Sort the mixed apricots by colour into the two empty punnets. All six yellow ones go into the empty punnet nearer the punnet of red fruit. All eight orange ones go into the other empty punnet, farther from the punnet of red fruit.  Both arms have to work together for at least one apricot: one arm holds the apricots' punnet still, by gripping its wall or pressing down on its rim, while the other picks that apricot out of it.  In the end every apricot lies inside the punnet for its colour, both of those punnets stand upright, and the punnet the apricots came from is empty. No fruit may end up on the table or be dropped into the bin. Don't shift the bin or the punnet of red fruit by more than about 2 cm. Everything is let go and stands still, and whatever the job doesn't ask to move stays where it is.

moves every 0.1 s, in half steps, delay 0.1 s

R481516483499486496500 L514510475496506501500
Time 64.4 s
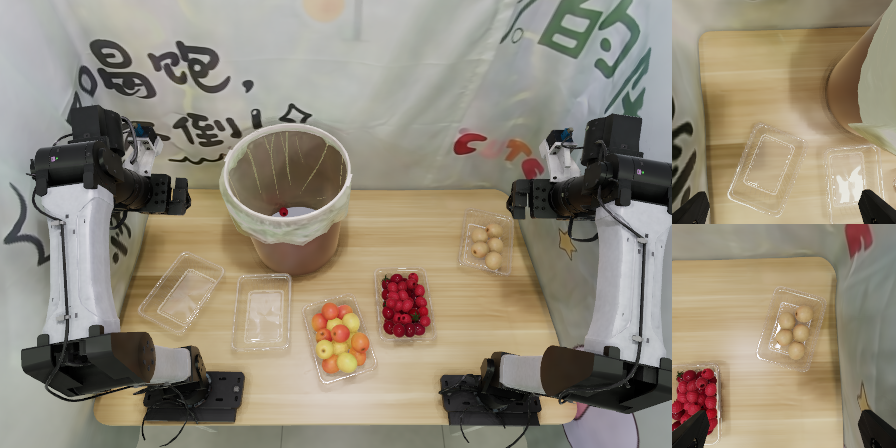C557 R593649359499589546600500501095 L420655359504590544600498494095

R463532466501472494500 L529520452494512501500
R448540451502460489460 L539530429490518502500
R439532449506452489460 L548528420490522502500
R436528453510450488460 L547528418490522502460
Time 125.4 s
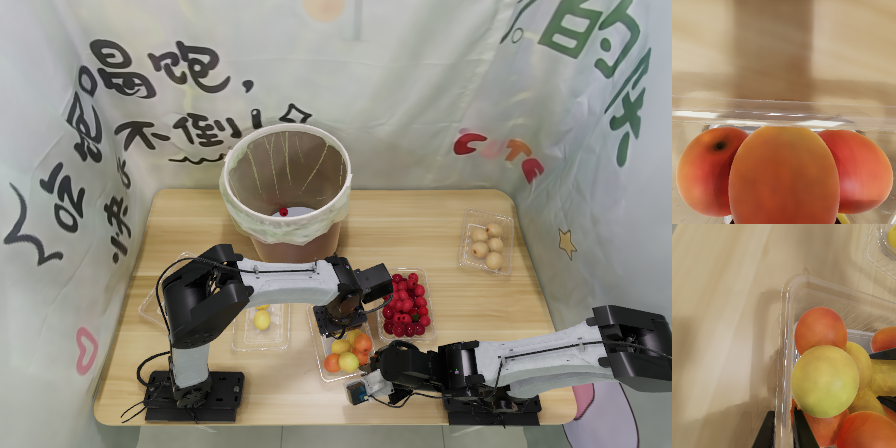C557 R514718297441578520472457586013 L504724321501600500596499529034

R496496501 L501476494
R496498501 L501448494
R496498501 L501418496
R496498501 L504394501
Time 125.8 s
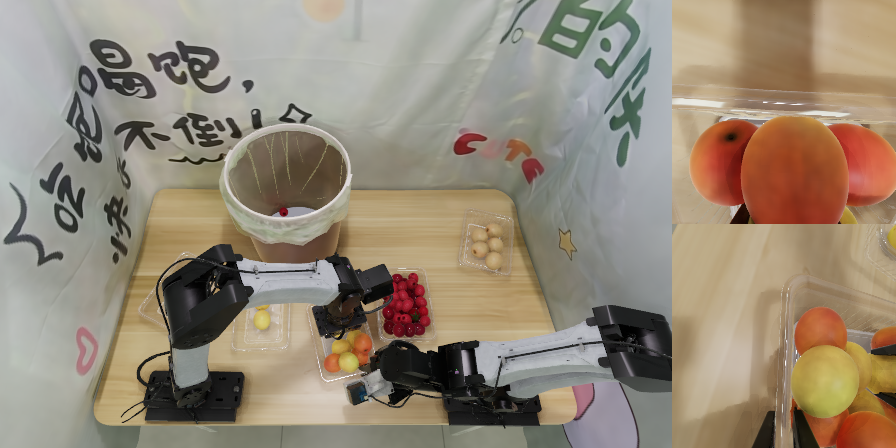C557 R514718297441578520472457586013 L504722320499600499596502529034

L502402502
R500500500500500500522 L487406498502516498500
R498500500500500500522 L473412495500530500500
R496496501500500502513 L467420496500544502500
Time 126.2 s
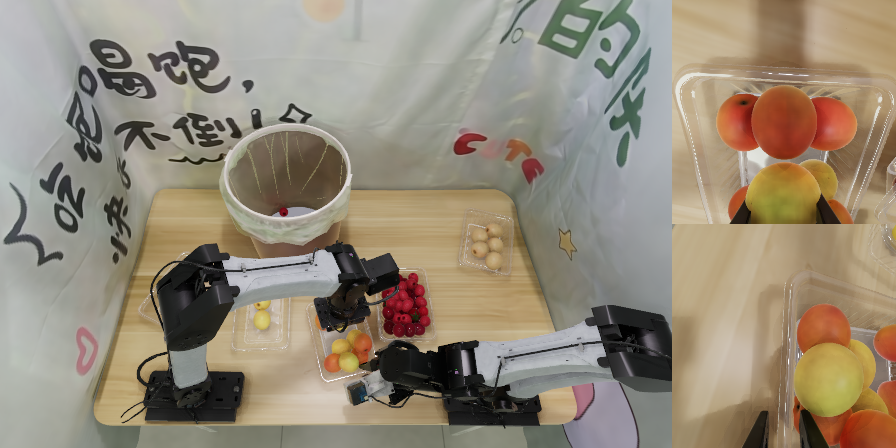C557 R515720297443579520471457586027 L504712320497600498596503526034

R488486500500500508500 L467426498502552502500
R488486500500500508500 L468434502504556501500
R488486500502500508500 L468438504506558501500
R496478499502500508500 L469440508506560501500
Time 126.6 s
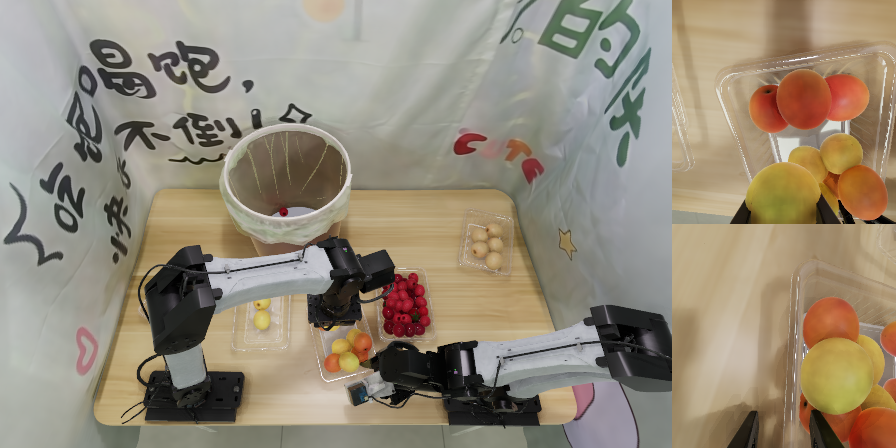C557 R516720297444580520470458586033 L499706318493600498600507504034

R504470497502500508500 L467440510508560500500
R525452491 L470446512508554500500
R544442487 L470452514508548498500
R559436487 L472458514508544498500
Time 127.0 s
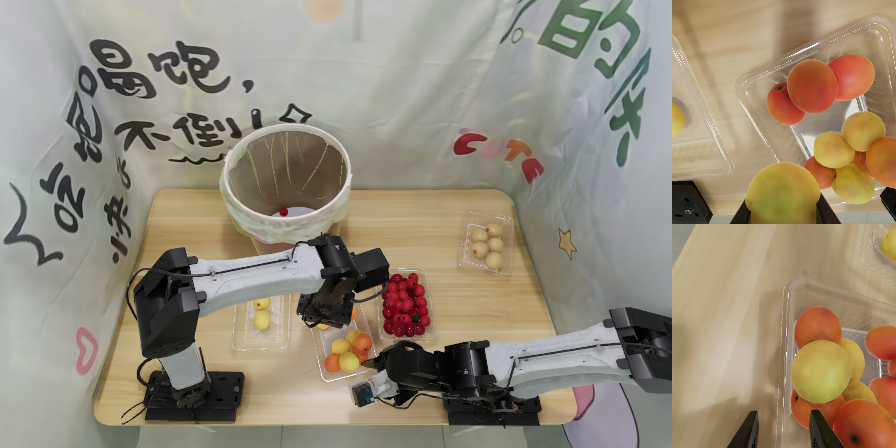C557 R517715296439577519471456585033 L494702318490600501597510478034

R550452494499504494500 L476466511506534499500
R560460507495520487500 L470472514508536498500
R569460517493536483500 L463476517508542498500
R558466517493536487500 L469476518508536498500
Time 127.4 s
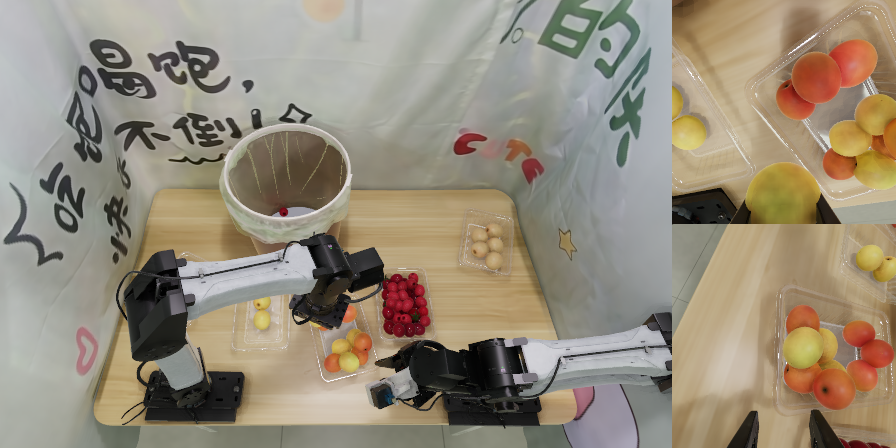C557 R523704294438576519473456586033 L490701318488599503591512461034

R559462531492542489500 L472478524509540496500
R566464548490550490500 L472482526509544496500
R553468543492542491500 L476484521509538496500
R554464549493544495500 L477484527511542494500
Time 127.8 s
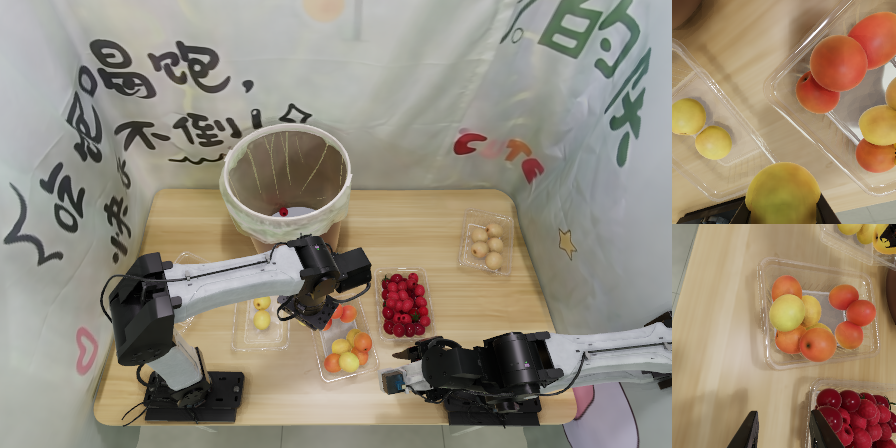C557 R531698297445579526486461591033 L484701319486599505582514445034

R559464552491546496500 L477486531513548491500
R565454561489552496500 L468490535513552493500
R564448559489552498500 L469490539515556493500
R563452551487546498500 L471490540515560493500
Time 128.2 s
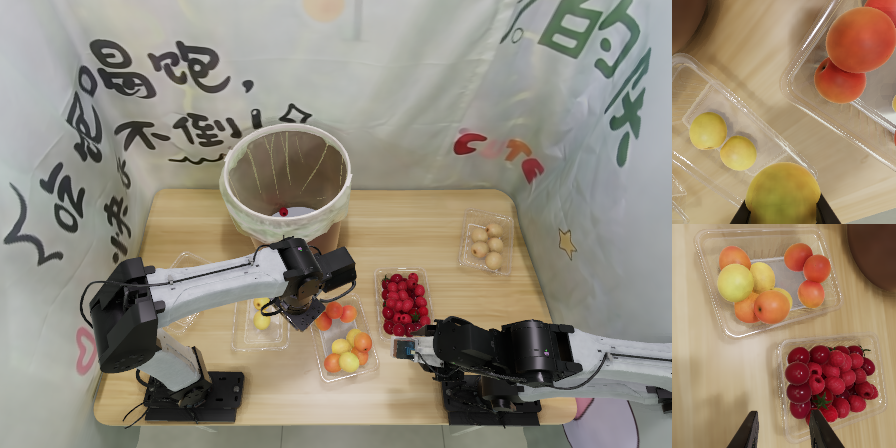C557 R539692307453581536509464593033 L477703321487599510569516430034

R564456547485544499500 L471492542515562491500
R559460540486538501500 L476490543515558491500
R548464529488530500500 L481488540515554491500
R534470520488520500500 L489486537515548491500
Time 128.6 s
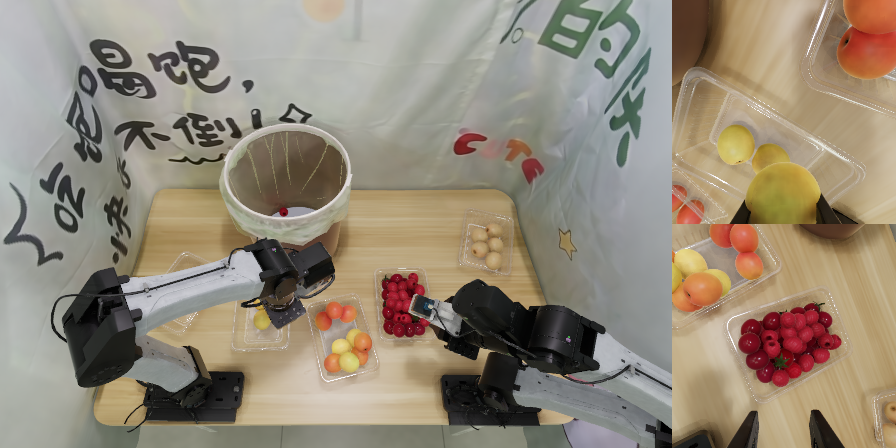C557 R549684317464583543536469588033 L469705325490598514549518415034

R518482509490508500500 L499484529515534491500
R514484508492506502500 L501482526512524489500
R511484506494506501500 L503482524512518489500
R512480510496508503500 L498482523510514490500
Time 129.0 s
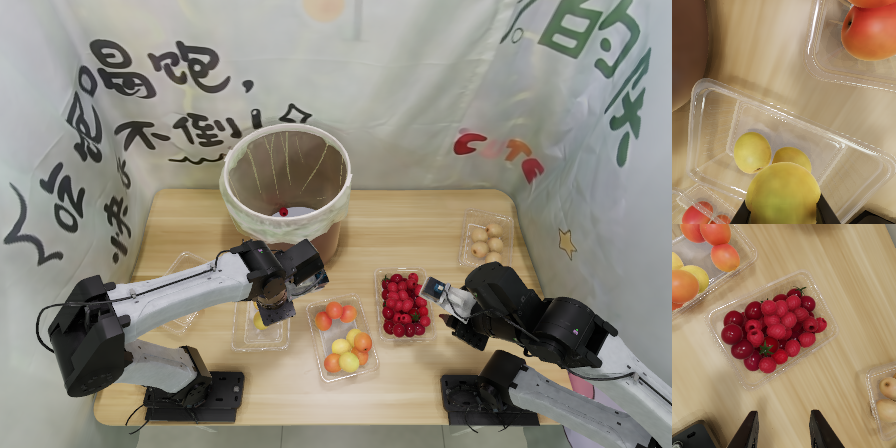C557 R553682320469585543545473585033 L467706328493598518536519409034

R510480510496508503500 L500482520510510490500
R508482511496506503500 L502482520510508490500
R508484509496506503500 L504482520508508490500
R508482509496506503500 L501482518508508490500
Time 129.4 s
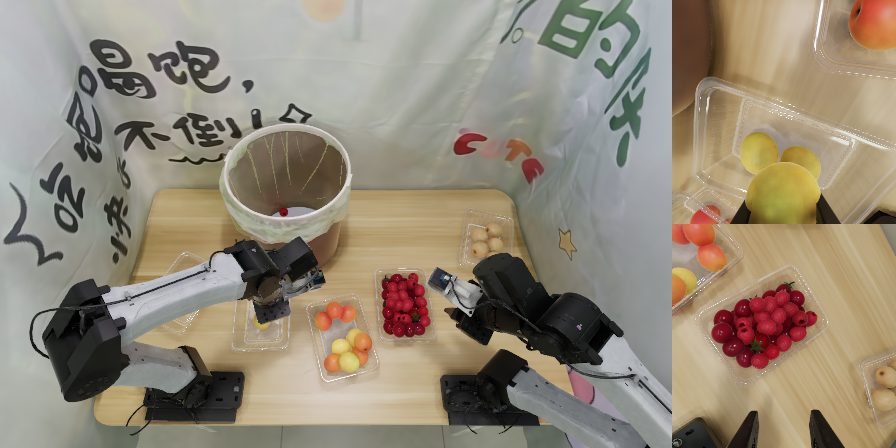C557 R556680322471585544550475583033 L465707329493598519532520407034

R508482509496504503500 L501482518508508490500
R503486506 L505482515508506490500
R498490502 L509480515508504490500
R495492497 L511480514508504488500
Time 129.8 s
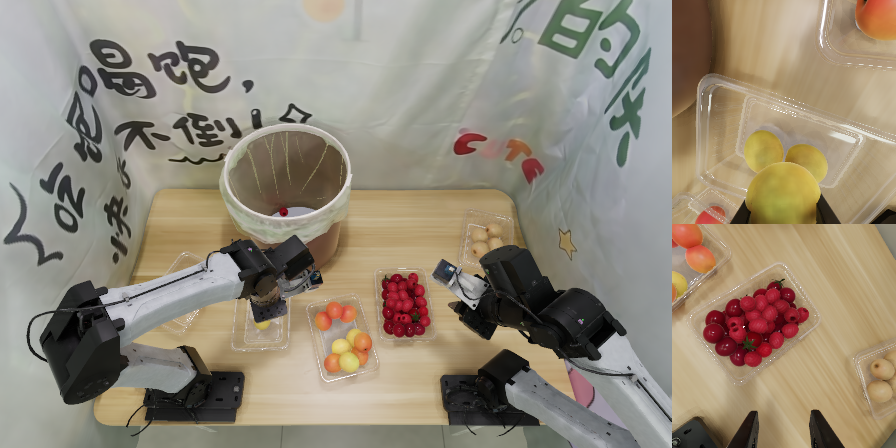C557 R558679324472585544554476581033 L464707330494598519530520407034

R496492499 L511480512508502488500
R496492499 L511480512508502488500
R496492499 L511478512508502488500
R498492498 L510482510506502491500
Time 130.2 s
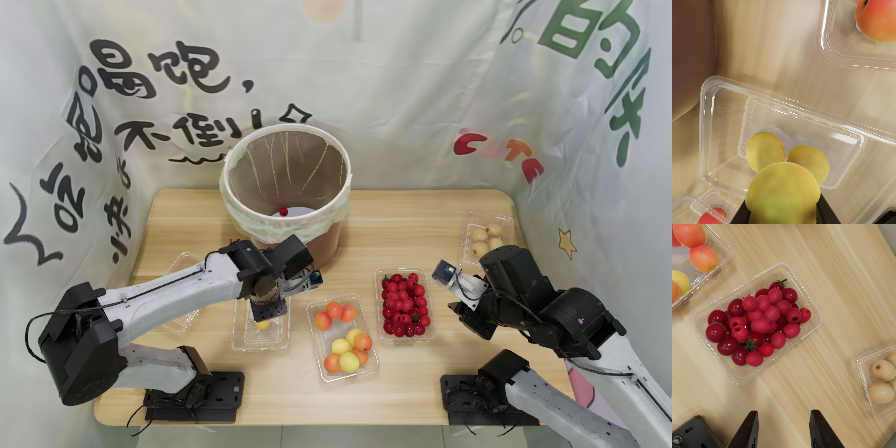C557 R557678323472586543553476581033 L464707330495598520529521407034

R498494500 L507488507505502493500
L507492505
L507494503
L504496501
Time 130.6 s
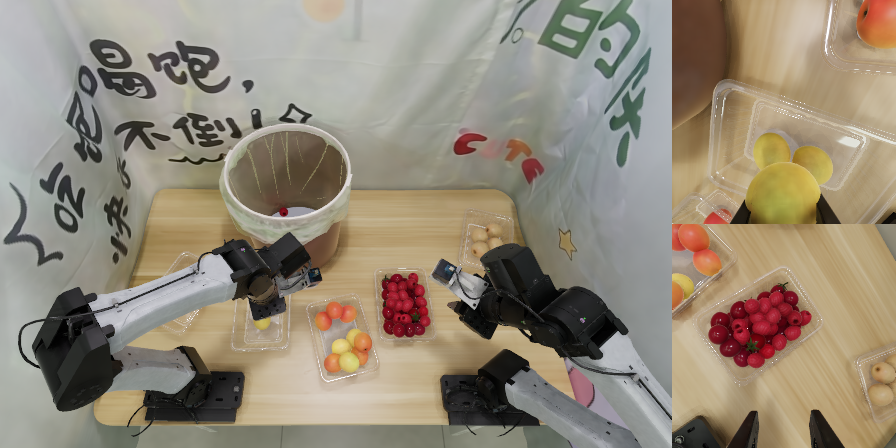C557 R557677323471585543553477582033 L464705331497597522529522407034

L504496501
L502496502
L502496502
L502496502
L502498502
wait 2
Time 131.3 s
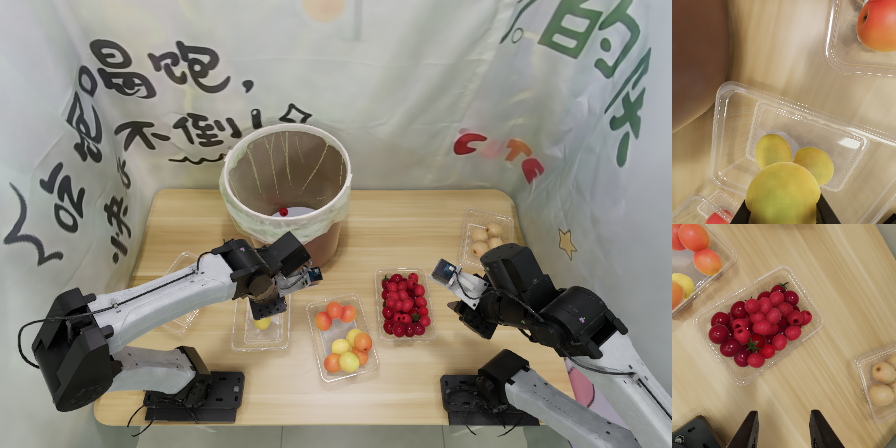C557 R557677323471586543553477582033 L464705331498597523529522407034

hold
R519486517498516502500 L502526500500500498500
R537470536494530503500 L504552499499502494500
R550460549493540505500 L501578496498502492500
R548460548491538506500 L499592494496502491500
R545464542489534508500 L502574500498502492500
